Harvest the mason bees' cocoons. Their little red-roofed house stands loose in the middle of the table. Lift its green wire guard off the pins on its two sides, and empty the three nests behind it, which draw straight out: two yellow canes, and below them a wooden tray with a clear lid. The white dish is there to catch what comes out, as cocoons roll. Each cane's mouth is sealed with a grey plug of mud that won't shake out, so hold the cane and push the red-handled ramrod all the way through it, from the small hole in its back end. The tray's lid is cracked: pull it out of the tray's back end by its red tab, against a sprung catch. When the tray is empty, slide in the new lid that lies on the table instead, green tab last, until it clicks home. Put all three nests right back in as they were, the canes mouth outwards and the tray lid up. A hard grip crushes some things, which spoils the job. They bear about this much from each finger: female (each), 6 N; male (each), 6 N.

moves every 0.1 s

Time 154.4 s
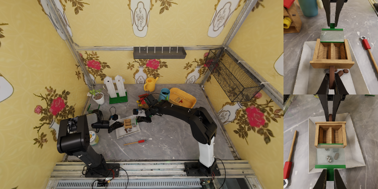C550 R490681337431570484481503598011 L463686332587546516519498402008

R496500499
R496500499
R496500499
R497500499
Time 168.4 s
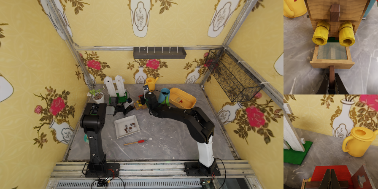C550 R502664390469533589594499533000 L480698377579550536541501409008

R504539490490498491500 L509500496
R504539490490498491500 L506500500499503500494
R504540489489498491500 L506500502498504500494
R504540489489498491500 L508500505498506500494
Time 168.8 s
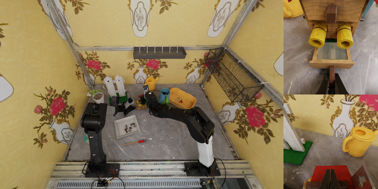C550 R502664390469533589594499533000 L481698377579550535540500409008

R504539489490498491500 L509499507498507500494
R504539490490498491500 L507499504498506500494
R504539490490498491500 L504499502498504500494
R505540489489498491500 L502500500
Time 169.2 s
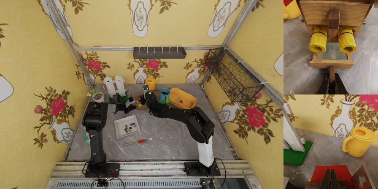C550 R502664390469533589594499533000 L483698379581550531536499407008

R504539489489498491500
R504539489490498491500 L502500500
R504539489490498491500
R504539489490498491500
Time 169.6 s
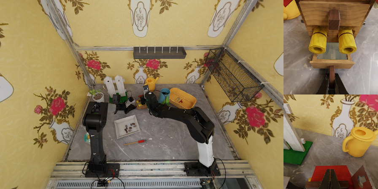C550 R502664390469533589594499533000 L483698379581551530535499406008

R505540489489498491500
R505540489489498491500
R504540489489498491500
R504539489490498491500
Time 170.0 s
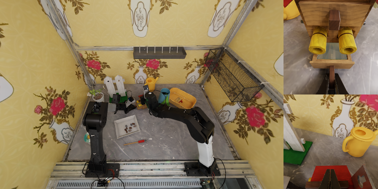C550 R502664390469533589594499533000 L483698379581551529535499406008

R504539489490498491500 L501500499500500500514
R504539489490498491500 L501500499500500500506
R505540489489498491500
R505540489489498491500
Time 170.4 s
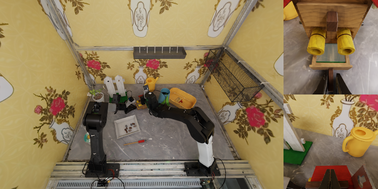C550 R502664390469533589594499533000 L484698378582550528534498406014

R504540489489498491500
R504539489490498491500
R504539489490498491500
R504539489490498491500 L501502502502500498500
R505540489489498491500 L504503503503500495500
R505540489489498491500 L507503504504500493500
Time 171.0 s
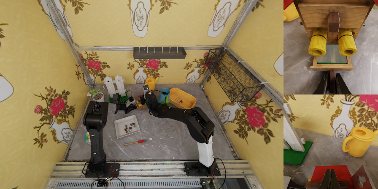C550 R502664390469533589594499533000 L484699379582548529534499406014

R504540489489498491500 L510503503504501492500
R504539489490498491500 L515500504504501494500
R504539489490498491500 L519499505503501496500
R504539489490498491500 L522499505
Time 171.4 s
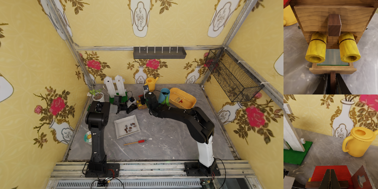C550 R502664390469533589594499533000 L488699380585543530533500406014

R505539489489498491500 L523499507
R505540489489498491500 L519499509
R504540489489498491500 L515499509
R504539489490498491500 L513499508
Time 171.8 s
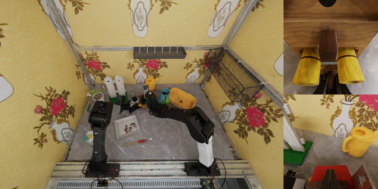C550 R502664390469532589594499533000 L493699382586542529532500405014

R504539490490498491500 L512499508
R505539490490498491500 L509499506
R505538490489498491500 L506500505
R504539490489498491500 L505500504
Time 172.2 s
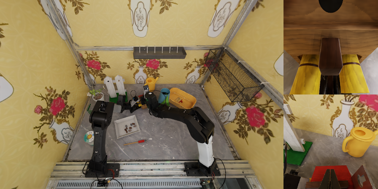C550 R502664390469532590594500533000 L495699382586542529533499405014

R504539490489498491500 L505500504
R504539489489498491500 L494500501
R504539489489498491500 L483500498501498501500
R504539489489498491500 L474500495
R504539490489498491500 L467501490
R504539490489498491500 L465485488500499501510
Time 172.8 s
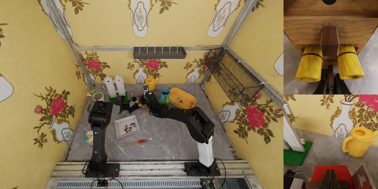C550 R502664390469532590594500533000 L491699381587541529532500405015

R504539490489498491500 L466470488499498502510
R504539490489498491500 L474451488499499502515
R504539489489498491500 L483434490501500501510
R504539489489498491500 L494446493502501500506
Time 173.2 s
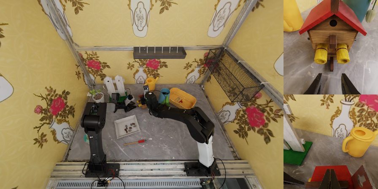C550 R502664390469532590594500533000 L484688379585543530534499406032

R504539490489498491500 L501464497
R504539490489498491500 L504483500
R504539490489498491500 L505491499
R504539489489498491500 L506490502
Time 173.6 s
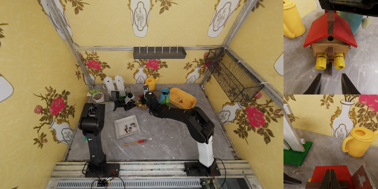C550 R502664390469532590594500533000 L485684379586543529533499406032

R504539490489498491500 L507490504
R504539490489498491500 L506490506
R504539490489498491500 L503491507
R504539489489498491500 L499492507503498500500
